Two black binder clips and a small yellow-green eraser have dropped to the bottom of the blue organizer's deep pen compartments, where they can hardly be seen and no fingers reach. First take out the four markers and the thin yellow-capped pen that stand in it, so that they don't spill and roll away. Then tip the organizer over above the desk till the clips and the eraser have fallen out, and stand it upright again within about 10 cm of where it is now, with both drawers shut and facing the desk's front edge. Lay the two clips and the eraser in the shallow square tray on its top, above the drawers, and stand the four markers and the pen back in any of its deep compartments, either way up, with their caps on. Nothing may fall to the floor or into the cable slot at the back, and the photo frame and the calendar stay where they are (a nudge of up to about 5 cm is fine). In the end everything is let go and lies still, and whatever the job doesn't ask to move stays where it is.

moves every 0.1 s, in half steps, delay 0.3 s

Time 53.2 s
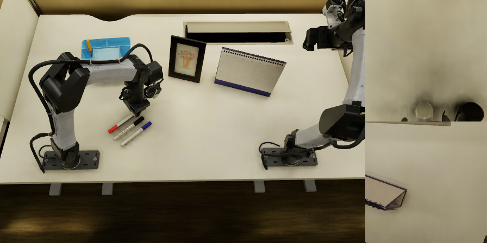C565 R613673398499589546600499505092 L458742369486598485567498426026

L452402546524490485500
L438404561531484477500
L427424562532484476500
L431456544524488482500
L432468542521490484500
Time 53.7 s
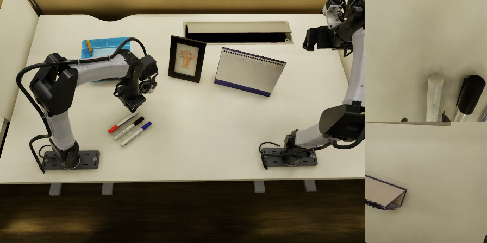C565 R613673398499589546600499505092 L454733371491599488570498429026

L433468543522490481500
L439468538522492481500
L440464537524492480500
L440464540523492479500
L442468536521492480500
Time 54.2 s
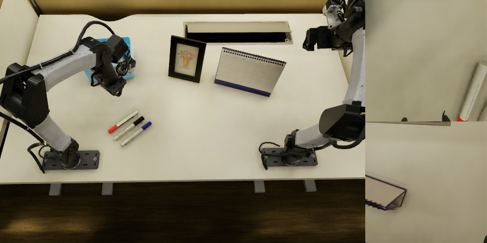C565 R613673398499589546600499505092 L441723382506600504579498438026

L442468536521492480500
L442466536522492477500
L447470533521492480500
L446472534523492479500
L445474537525492475500
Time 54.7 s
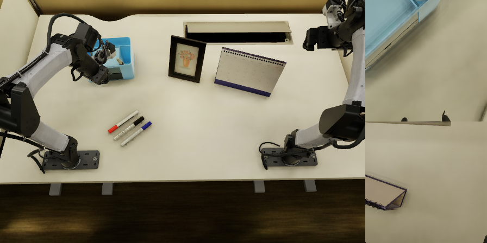C565 R613673398499589546600499505092 L430716391520596520584494446026

L451478531523492479500
L451484531522494477500
L448486538524492473500
L453490530520492478500
L461492528517494477500
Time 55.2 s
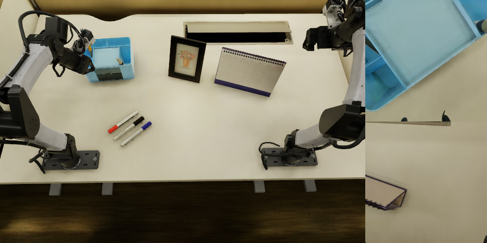C565 R613673398499589546600499505092 L418712401530588536588488454026

L465496532515496478500
L464498533513494482500
L474502523508496485500
L483480536506498490500
L486460553506500494500
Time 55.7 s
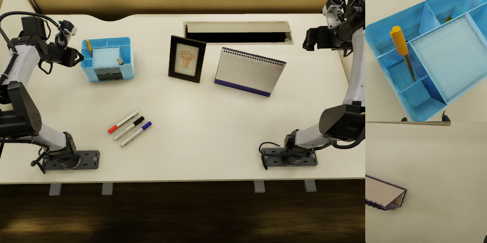C565 R613673398499589546600499505092 L408708410539577551590482460026

L487458548507500496500
L489468526506498499500
L492484507
L491490505
L490490507
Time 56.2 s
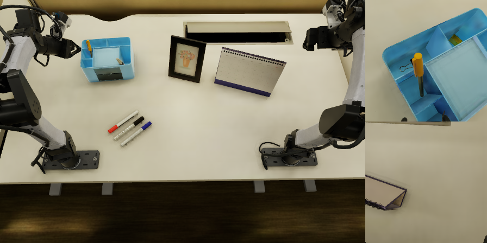C565 R613673398499589546600499505092 L405705417543573553589478459026

L492490507
L491490505
L491488505
L491488505
L489488506
L489488506
L492488507
L490488507
L500500516513496495500
L509512525523496492500
L517532532526494486500
L521542527524492482500
L524534528524492480500
L524538523517492482500
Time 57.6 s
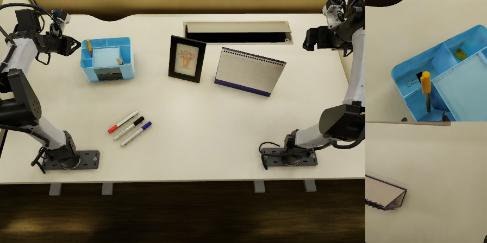C565 R613673398499589546600499505092 L405706423543566562589482458026

L518550517506492485500
L515558510497492490500
L509552504493492495500
L504544503494492497500
L499534503496492500500
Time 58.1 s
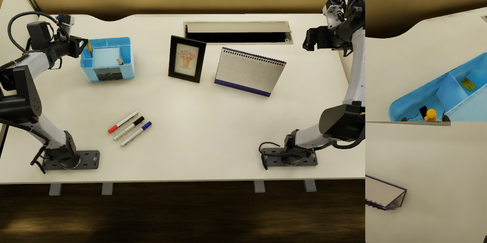C565 R613673398499589546600499505092 L409710431545548575589483457026

L498532501496494500500
L496528497494494501500
L495522496496494502500
L498514496496496502500
L503508496498498501500
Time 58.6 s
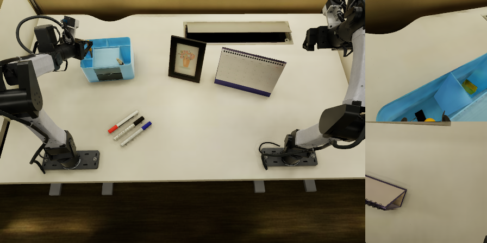C565 R613673398499589546600499505092 L412715433546548575589481459026

L501508497498498501495
L498508496498498501495
L496508497498496501494
L496508497498496501494
L496508497498496501494
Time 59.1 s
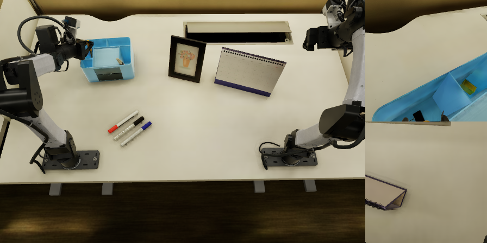C565 R613673398499589546600499505092 L412716433546548575589480458023

L495508498498496501494
L495508498498496501494
L494508497498496501495
L494508497499498503495
L494508497499498503495
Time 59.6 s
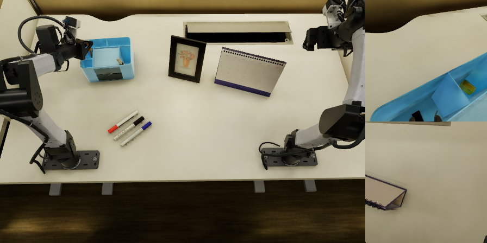C565 R613673398499589546600499505092 L413716433546548575589480458013

L494508497499498503495
L488488504502496504507
L484468509505496504500
L484438513506490506500
L484406518509486509500
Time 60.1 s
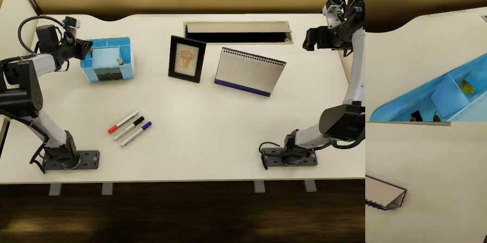C565 R613673398499589546600499505092 L413716433546548575589479459012

L483376523512472514500
L486358528512460518500
L483358532510450519500
L475366534509444520500
L468384529508446519500
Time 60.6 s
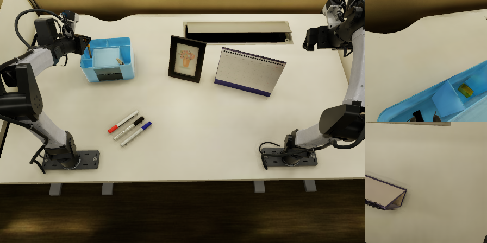C565 R613673398499589546600499505092 L413708434540553575592480465012

L465396524510450518500
L466422516511462512500
L469448510509474509500
L473468505507482505500
L481472503506488503500
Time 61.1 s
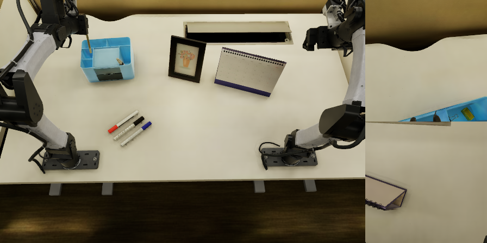C565 R613673398499589546600499505092 L414690438515556581599491488012

L486472503506492503500
L488470504506494503500
L490470503508494502500
L491470505508494502500
L491472505508494502500
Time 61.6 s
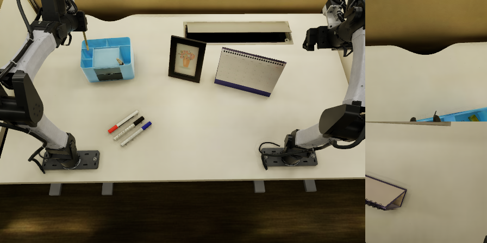C565 R613673398499589546600499505092 L412688439508556582600493495012

L491472505508496502500
L490472503508496502500
L490472503508496502500
L491472505508496502500
L491472505508496502500
L490472503508496502500
L504468482499502507500
L516466462491510514500
L530460445484518520500
L536448440486522524500
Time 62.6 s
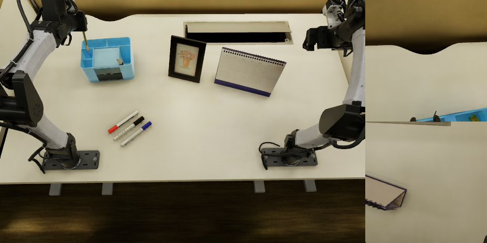C565 R613673398499589546600499505092 L412688438508557582600493495012

L537446439487524523500
L536452440486524524500
L531468444484524525500
L531482449481524524500
L532500451479524525500
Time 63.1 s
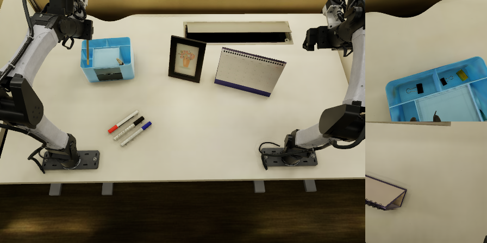C565 R614673398499589546600499505092 L420691425512577563598500482012

L533514452477524524500
L520510473485516519500
L518514474487516518500
L519520464484518518500
L519518467486516517500
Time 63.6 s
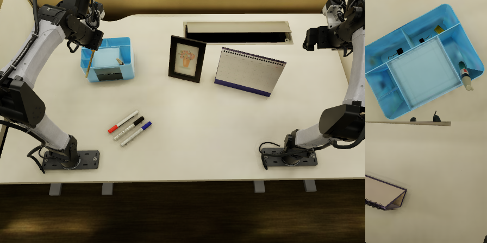C565 R614673398499589546600499505092 L429693411511590543593506464012

L517528468484516518500
L514540463481514519500
L513544461480514518500
L513554457478516519500
L514566449476516520500
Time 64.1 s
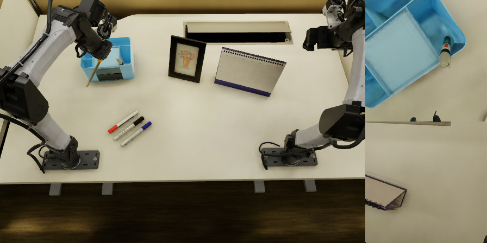C565 R614673398499589546600499505092 L435698403507596529588508453012

L514570447475516521500
L513572445473516521500
L513570448474516519500
L514572447474516519500
L506552460481510515500
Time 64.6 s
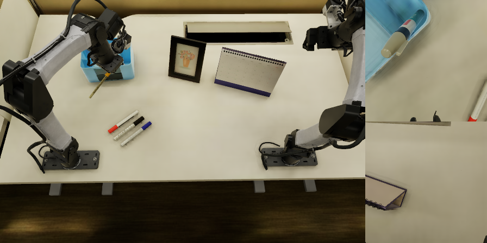C565 R614673398499589546600499505092 L442708394501599513581507441012

L509552459480510513500
L512558455480510513500
L520570444474514514500
L510556456479508511500
L509558466482506510500
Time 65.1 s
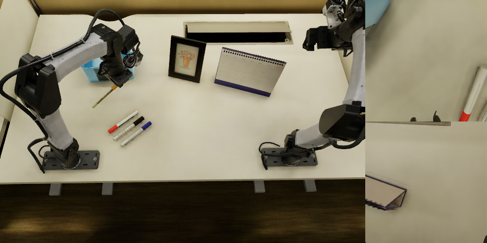C565 R614673398499589546600499505092 L446719386493600500574505433012

L509566470486506508500
L509574470486506508500
L502574474488504507500
L496566484494502506500
L492552489496500505500
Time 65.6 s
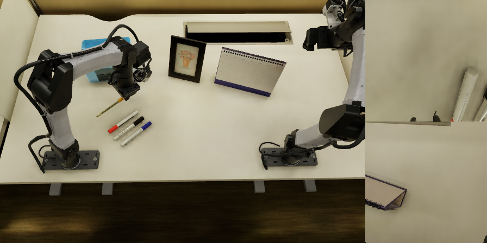C565 R614673398499589546600499505092 L451732379486598488568501427012

L490538490496500505500
L491524491
L492514493
L492510493497498504514
L492510493497498504514
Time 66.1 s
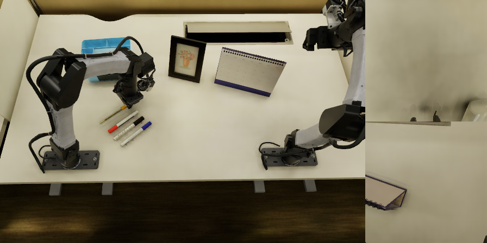C565 R614673398499589546600499505092 L451742377485598485567499426012

L492510493497498504508
L493510495
L493510495
L493510495
L498480501502500499500
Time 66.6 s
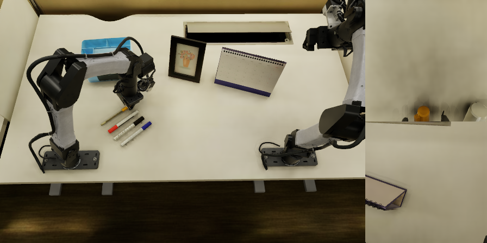C565 R614673398499589546600499505092 L451742377485598485567499426025

L505452509507498496500
L501430511515490490500
L501408518525484484500
L498414522536476478500
L494436522539470479500
L486462517536466483500
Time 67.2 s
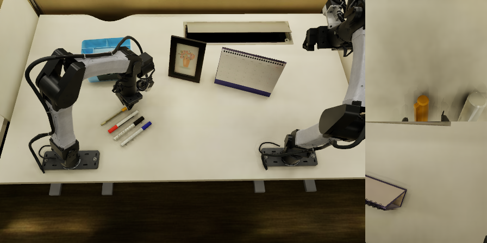C565 R614673398499589546600499505092 L451739376485598486568500427025

L480474513535464485500
L479474516535464485500
L481468515536464483500
L482468517538464482500
L479470516536462483500
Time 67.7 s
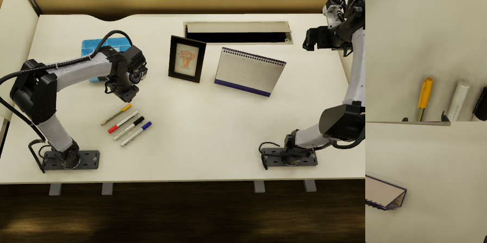C565 R614673398499589546600499505092 L452729378501600507580503440025

L478472514536462483500
L481472515536462483500
L481472515537462484505
L479470516537462484505
L477472517537460484500
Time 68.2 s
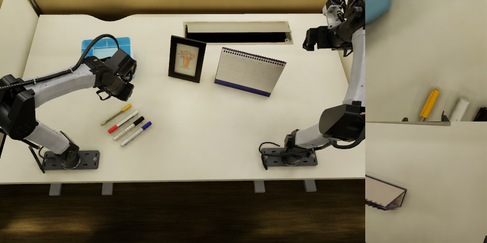C565 R614673398499589546600499505092 L450725380512595530591502459025

L476470518538460482500
L474470519538460482500
L473470517538460482500
L472470520539458484500
L471470518539458484500
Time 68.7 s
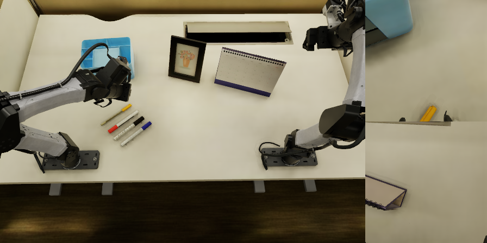C565 R614673398499589546600499505092 L450722382516583553597495477029

L469470519541458483500
L468468520540458481500
L466462525538458482500
L462458530538458482500
L459446545528468489500
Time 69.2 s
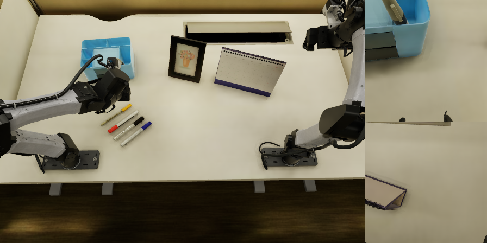C565 R614673398499589546600499505092 L450718384514567573599484495029

L455440556519476497500
L466448546512486501500
L483450532511492499500
L493464517509498500500
L496470514509498500500
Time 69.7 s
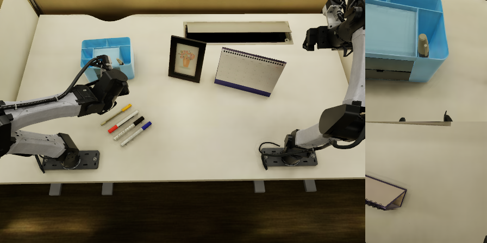C565 R614673398499589546600499505092 L446713391505555583596475510029

L496470514508496498500
L494470515508496498500
L493470513508496498500
L495472512508496498500
L496472514508496498500
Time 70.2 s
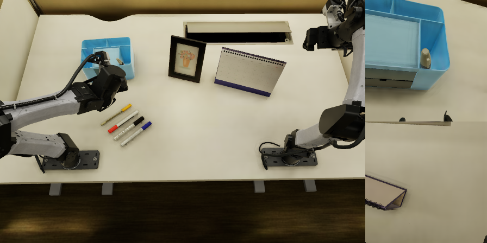C565 R614673398499589546600499505092 L445712392505554584596476510029

L495472512508496498500
L495470512508496498500
L493472513508496498500
L494472515508496498500
L485486526516492505500
L476502540525486509500
L464516551534482516500
L452526553536478524500
L450518554535476527500
L451516549531476529500
L459524542519482526500
L469528539508488523500
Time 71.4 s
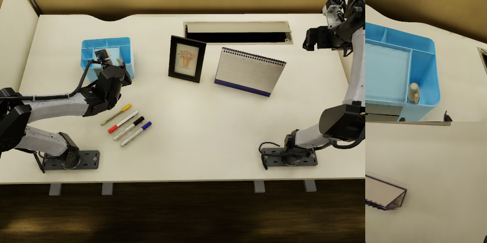C565 R614673398499589546600499505092 L447710402502532595594467509029

L477524533502492517500
L484514529501496511500
L491502525502498508500
L495492523505498504500
L497486520
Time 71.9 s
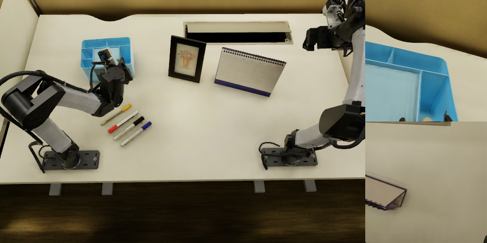C565 R614673398499589546600499505092 L444715411493520598596473512029

L495486516
L500490509502500499500
L505496502501502497500
L504496503501502497495
L502496504499500498495
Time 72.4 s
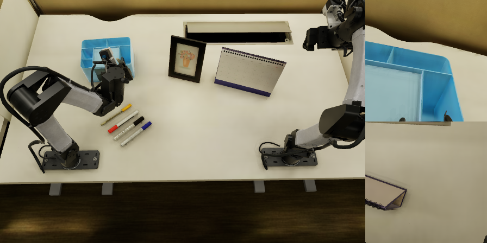C565 R614673398499589546600499505092 L443717413493520598596475512029

L499496503500500500494
L497494504502498499494
L497494504502498499494
L497494504502498499494
L497494504500498500494
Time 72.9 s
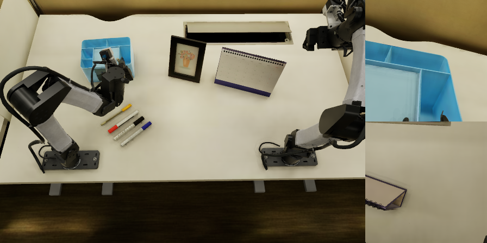C565 R614673398499589546600499505092 L444717413495520598596475510022

L495494503500498500494
L493494504502496499495
L493494504502496499495
L493494504500496500495
L488476504504494500507
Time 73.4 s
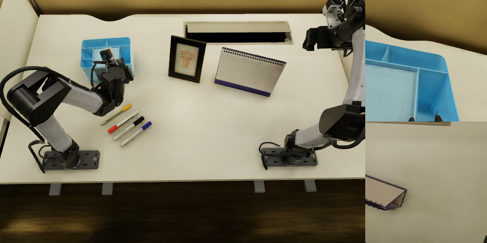C565 R614673398499589546600499505092 L444717413496520598596474509014

L484458504506492499500
L483430502508492498500
L485404501511494494500
L482368501514494492500
L477348499514492492500
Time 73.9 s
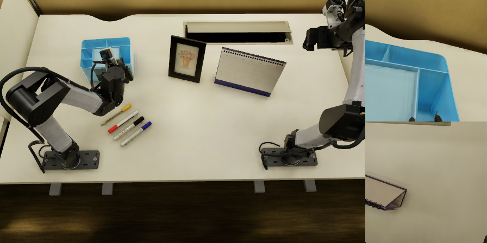C565 R614673398499589546600499505092 L444717412496522597596475510014

L473340496514492492500
L470340496514492492500
L469360497514492492500
L469376497512492493500
L477418499509494495500
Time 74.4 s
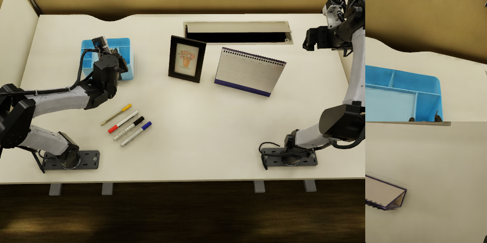C565 R614673398499589546600499505092 L442698410495523597597476510014

L485450501507496496500
L489472501506498499500
L492480502
L494486501502500499500
L494486501
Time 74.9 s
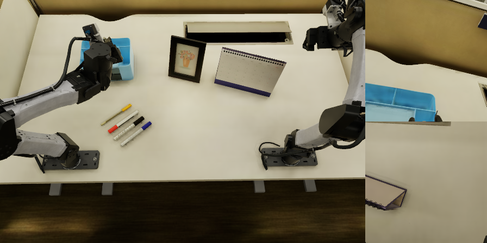C565 R614673398499589546600499505092 L440686409495521598596474511014

L494486501
L491484500
L489484501
L489484501
L489484501
